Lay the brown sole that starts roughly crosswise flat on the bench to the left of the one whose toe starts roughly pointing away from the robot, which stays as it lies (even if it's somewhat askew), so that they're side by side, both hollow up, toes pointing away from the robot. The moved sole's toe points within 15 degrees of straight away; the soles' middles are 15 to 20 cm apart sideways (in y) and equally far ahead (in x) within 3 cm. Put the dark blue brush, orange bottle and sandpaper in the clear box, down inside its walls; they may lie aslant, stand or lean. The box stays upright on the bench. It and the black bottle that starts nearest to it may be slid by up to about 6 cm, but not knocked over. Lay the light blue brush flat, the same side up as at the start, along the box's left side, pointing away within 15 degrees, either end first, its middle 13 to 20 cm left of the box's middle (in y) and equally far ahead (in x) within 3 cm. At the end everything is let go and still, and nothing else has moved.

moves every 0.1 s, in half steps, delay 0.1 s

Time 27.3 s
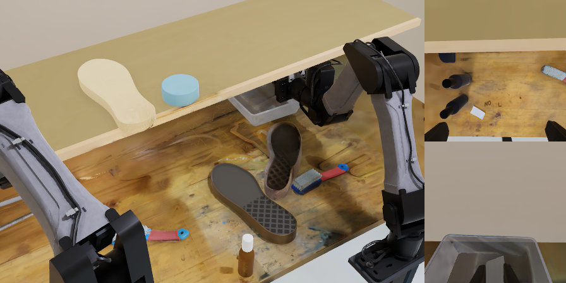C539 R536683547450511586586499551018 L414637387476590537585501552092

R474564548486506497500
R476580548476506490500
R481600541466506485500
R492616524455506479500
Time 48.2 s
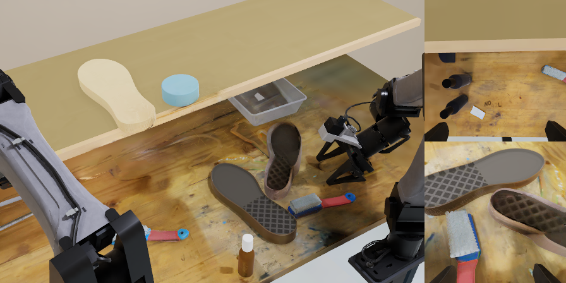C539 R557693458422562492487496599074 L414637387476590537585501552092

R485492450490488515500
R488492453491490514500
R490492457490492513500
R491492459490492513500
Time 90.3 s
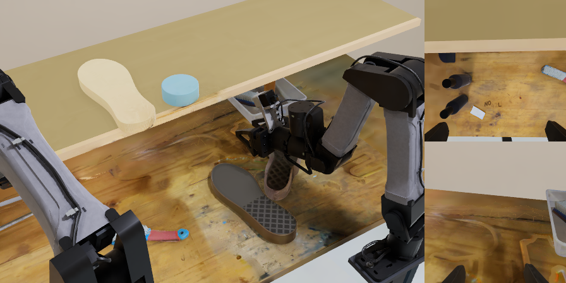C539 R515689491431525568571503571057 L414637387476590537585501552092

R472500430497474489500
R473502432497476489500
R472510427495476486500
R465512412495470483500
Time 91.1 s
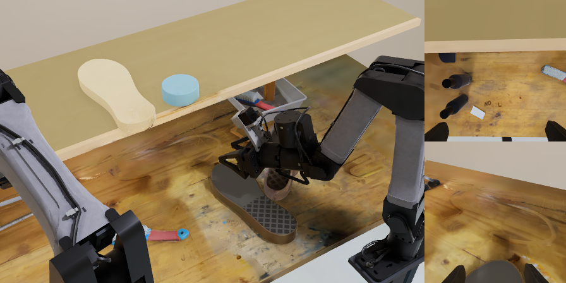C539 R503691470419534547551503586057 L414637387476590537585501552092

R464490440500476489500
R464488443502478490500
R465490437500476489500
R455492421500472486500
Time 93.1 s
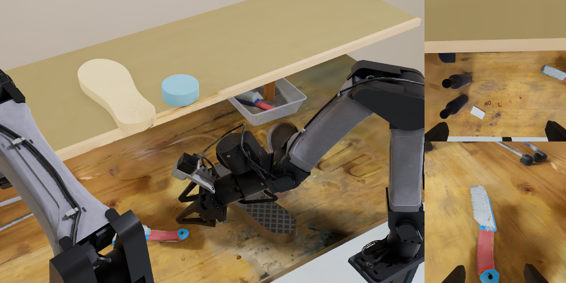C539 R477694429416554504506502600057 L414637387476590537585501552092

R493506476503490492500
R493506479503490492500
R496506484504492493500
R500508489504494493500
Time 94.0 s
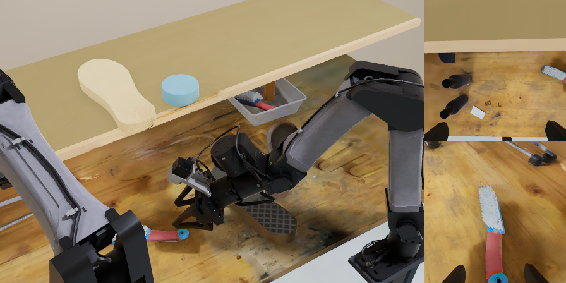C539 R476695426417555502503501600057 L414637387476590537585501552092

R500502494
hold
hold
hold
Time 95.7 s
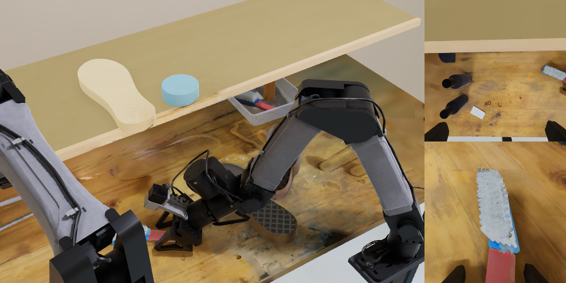C539 R464711424419559499499501600057 L414637387476590537585501552092

R493512504500504506500
R498510504
R501512504500504500494
R503512503500504500494
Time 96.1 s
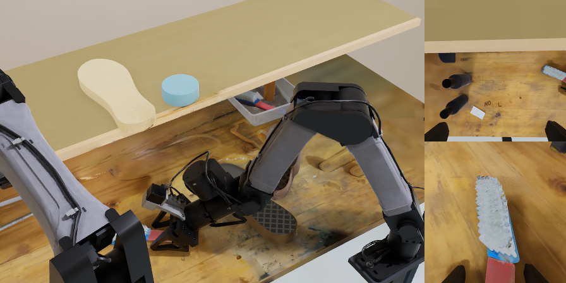C539 R463711424418557499499500600056 L414637387476590537585501552092

R503512506500504500489
R503512506499504499489
R504512504499504499489
R506512506500504497489
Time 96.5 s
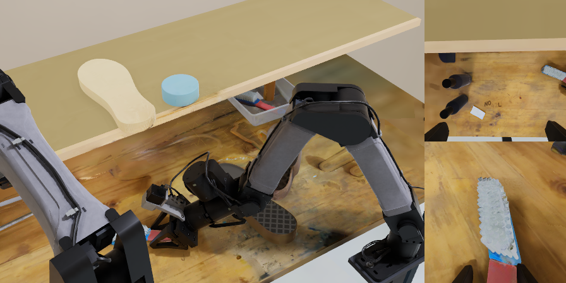C539 R463711424417556499499500600041 L414637387476590537585501552092

R507510504500504497489
R507510504499504496489
R508510503499502496489
R507510502499502496489
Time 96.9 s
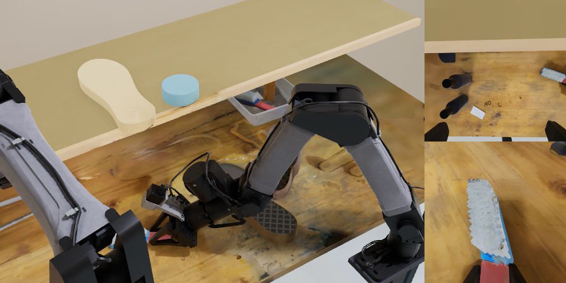C539 R462711424417555499500501600027 L414637387476590537585501552092

R507510502500502494494
R507510502502502496494
R510492502500502494494
R513474502500502492504
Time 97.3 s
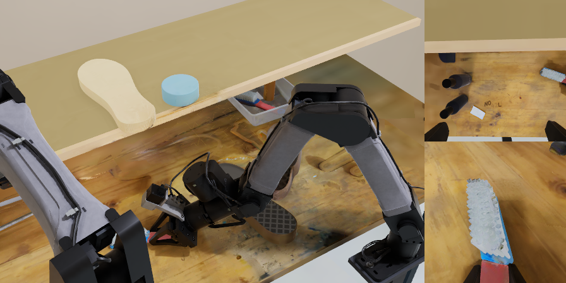C539 R462711424417555499500501600027 L414637387476590537585501552092

R525448501500502494500
R537422501
R530426499
R508430500500498508500
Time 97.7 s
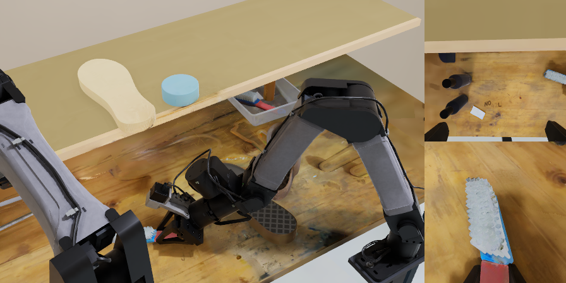C539 R467709424421561500501501600027 L414637387476590537585501552092

R493440501501498513500
R492448500501498513500
R487444498501498516500
R484440498501498516500
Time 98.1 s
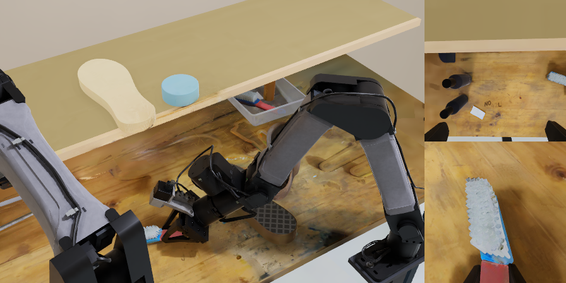C539 R469708424422563500501501600027 L414637387476590537585501552092

R483442500501498516500
R486454500501498513500
R489474500500498508500
R492490500
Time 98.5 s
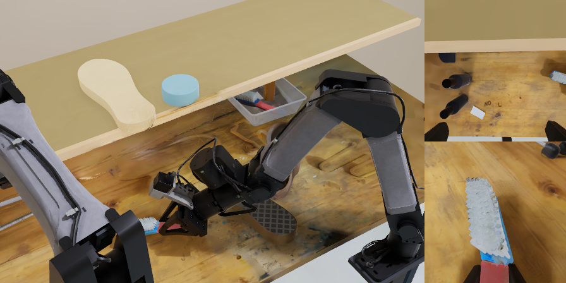C539 R468702424419559501501501600027 L414637387476590537585501552092

R494494500
R494494500
R494494500
R494494500
R494494500
R494496500
R494496500
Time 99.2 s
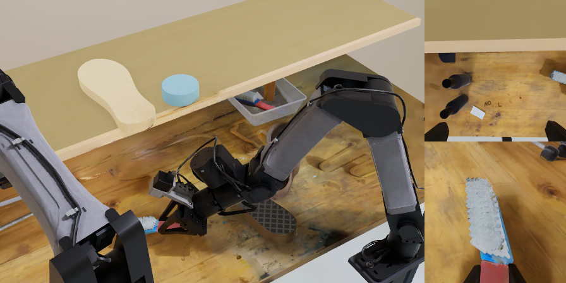C539 R468701424419558501501500600027 L414637387476590537585501552092

R497498500
hold
hold
hold
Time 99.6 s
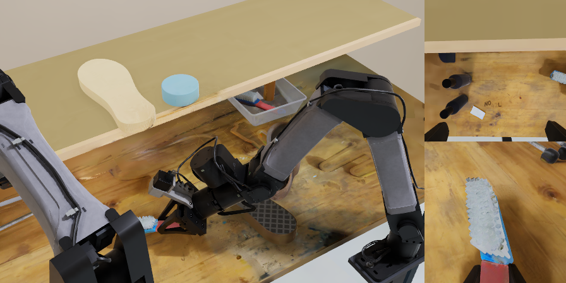C539 R467701424418557500501501600027 L414637387476590537585501552092

hold
R509488527501510504500
R520476553503520509500
R524474560503522509500
R537474570503528509500
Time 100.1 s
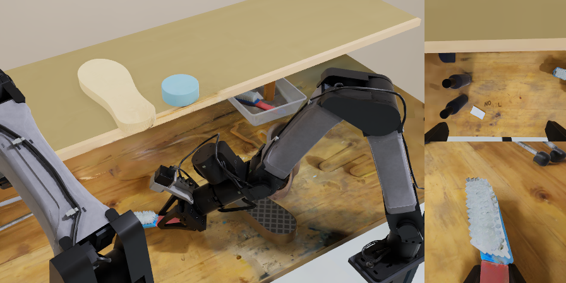C539 R468700428417555503504501600027 L414637387476590537585501552092

R544476574503530509500
R552482583501534507500
R543490562501528504500
R540488562503528506500
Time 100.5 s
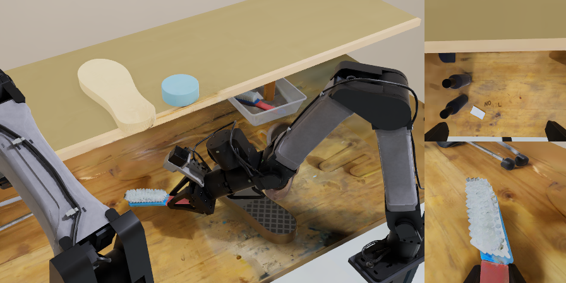C539 R473696439415552513516501599027 L414637387476590537585501552092

R542488565503528506500
R552488577503532506500
R545488567503530506500
R545488565503530506500
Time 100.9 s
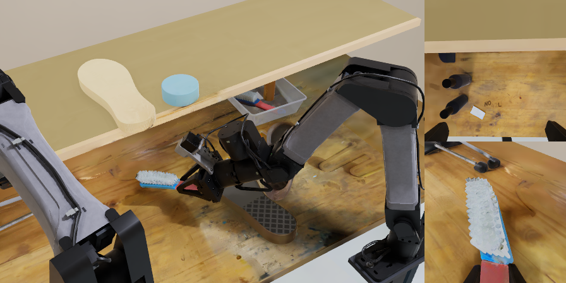C539 R479694451416548526530501595027 L414637387476590537585501552092

R547490566503530506500
R554492576503534506500
R545494565504530504500
R547498563504530504500
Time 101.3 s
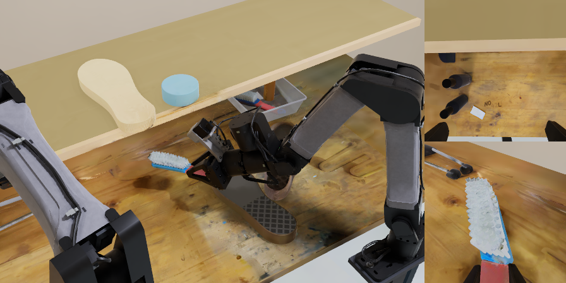C539 R484692460418546535540501592027 L414637387476590537585501552092

R548502565504530504500
R558508578503536503500
R551508565503532503500
R548514562501530501500
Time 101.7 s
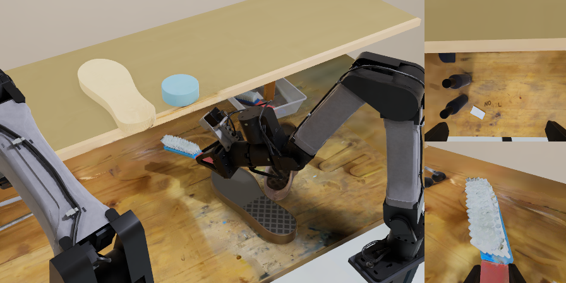C539 R490691472423542548553501585027 L414637387476590537585501552092

R550522563501532501500
R555530578501536499500
R550538563500532497500
R547544563499532496500
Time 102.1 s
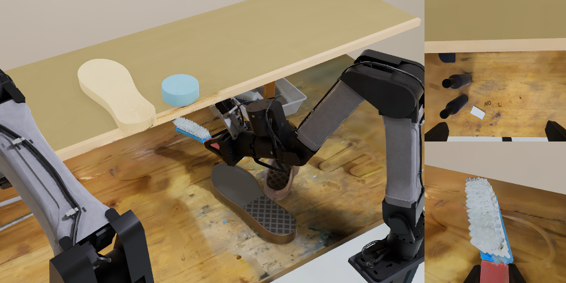C539 R495690483429539558563501577027 L414637387476590537585501552092

R542538567500532497500
R546534583499538499500
R541538591497540497500
R533542590497540497500
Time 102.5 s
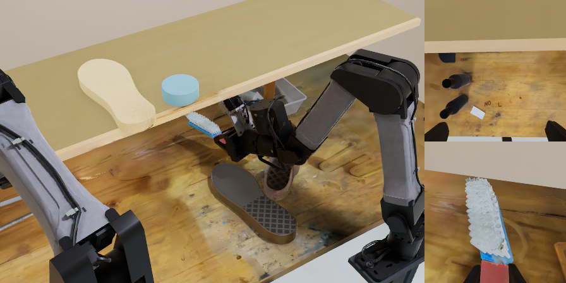C539 R500694492436539566572501569027 L414637387476590537585501552092

R531552587496538493500
R530550560495530491500
R523558558489528488500
R514564555483524486500
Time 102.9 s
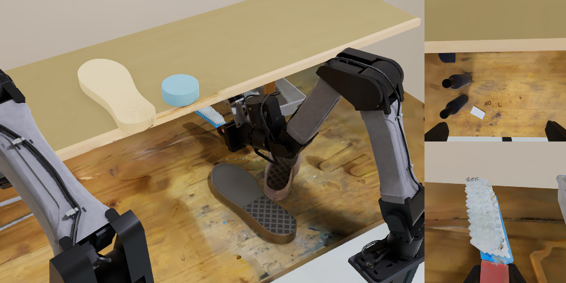C539 R502697505447539575582501558027 L414637387476590537585501552092

R512570550479522484500
R516578540475520480500
R518580530472518477500
R515578524475516477500
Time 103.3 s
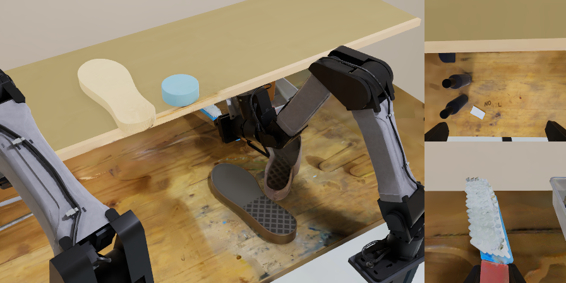C539 R499700514452544576585503552027 L414637387476590537585501552092

R518572513476514478500
R521572508479512478500
R521570505481512480500
R520566509483512483500
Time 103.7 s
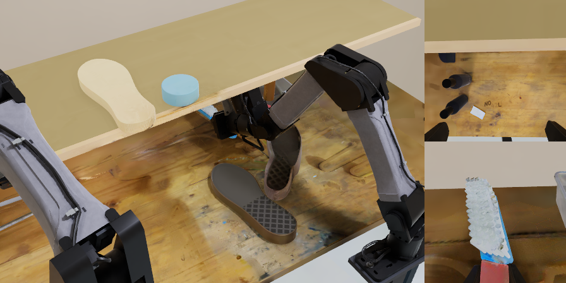C539 R498702518455549574586503550027 L414637387476590537585501552092

R520564509483512483500
R523560506485510484500
R518554505489510486500
R517550503490508487500
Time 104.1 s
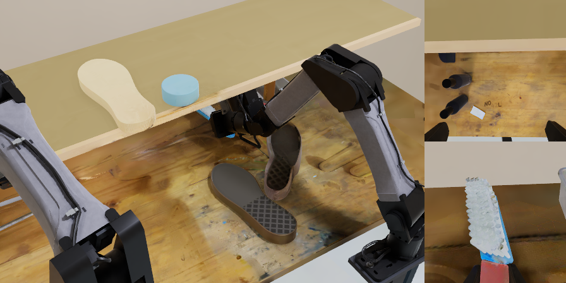C539 R497704520456552574587503549027 L414637387476590537585501552092

R516550502492508489500
R517548498490508487500
R520548495490508487500
R520548495490508487500
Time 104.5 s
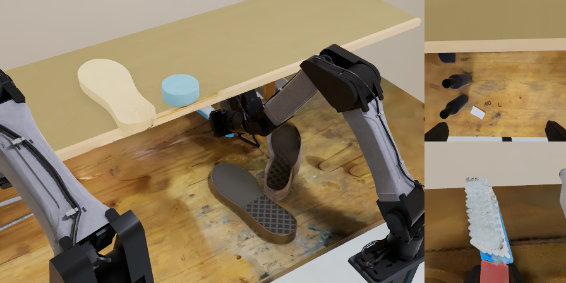C539 R497704521456552574587503549027 L414637387476590537585501552092

R520548495492508489500
R520548495492508489500
R520542495492508489500
R516528496495506491500
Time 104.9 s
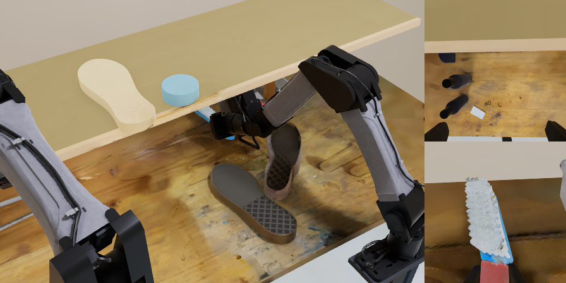C539 R498707520459554573588502548027 L414637387476590537585501552092

R509510497
hold
hold
hold
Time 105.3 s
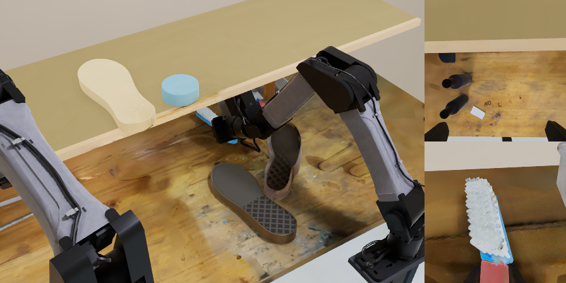C539 R500710520462557573589500545027 L414637387476590537585501552092

hold
hold
R499500499500498500530
R499500499500498500530
R499500499500498500519
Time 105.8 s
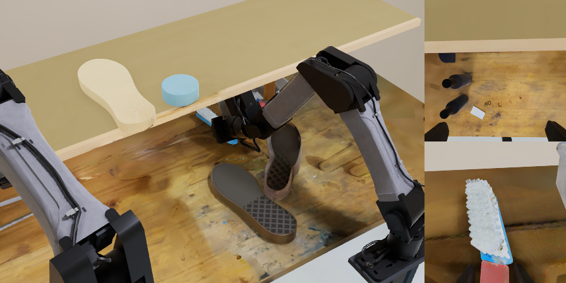C539 R500710520463557573589500545056 L414637387476590537585501552092

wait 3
R503478492506502503500
R507456485513504507500
R507436487521506510500
R500414494528508515500
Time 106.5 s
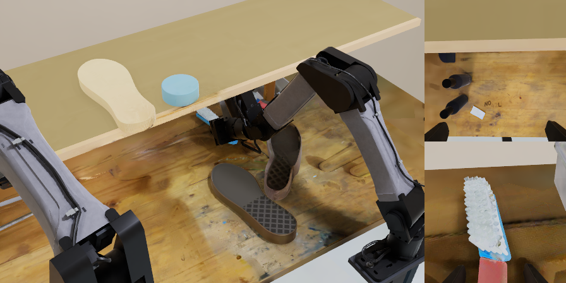C539 R501710519463556574590500545056 L414637387476590537585501552092

R502400493536516521500
R511392492542522524500
R533402477539528521500
R546410473536530521500
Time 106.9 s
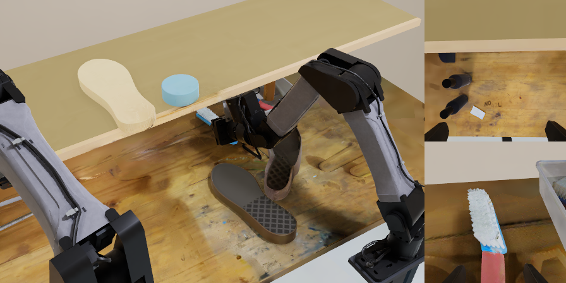C539 R502704516465545582592498540056 L414637387476590537585501552092

R563424467524530516500
R573436463514526512500
R577444462505524509500
R574452462501520507500
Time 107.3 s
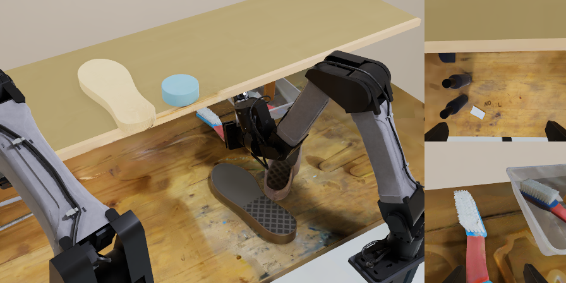C539 R512700510474538589596497529056 L414637387476590537585501552092

R564464463497518506500
R559480466494514503500
R553492469492512500500
R546496473490510498500
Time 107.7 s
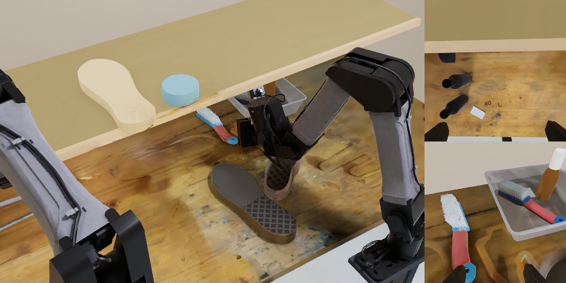C539 R521695505480539590598500522056 L414637387476590537585501552092

R540496475490508498500
R537494478493506498500
R536496480493506498500
R533498479493504498500
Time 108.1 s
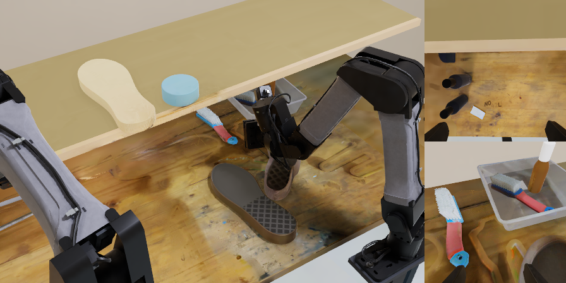C539 R524695502482542589598500520056 L414637387476590537585501552092

R530496482493504498500
R531496484493504498500
R529496486494504500500
R524498488
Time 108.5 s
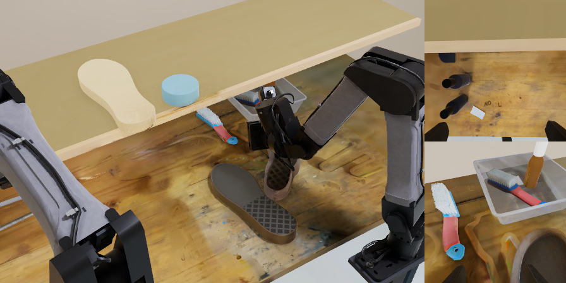C539 R526695500482544588598500519056 L414637387476590537585501552092

R519498490
R516496493
R516496493
R516494493
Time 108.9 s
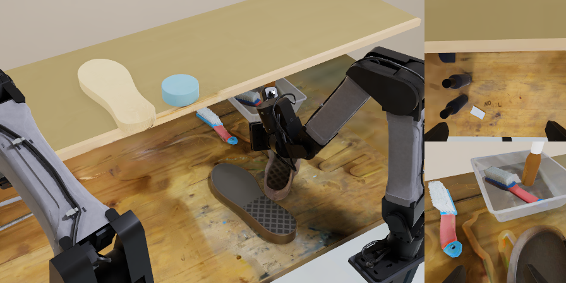C539 R528695500483545588598500519056 L414637387476590537585501552092

R511494495
R506498497
hold
R501504499
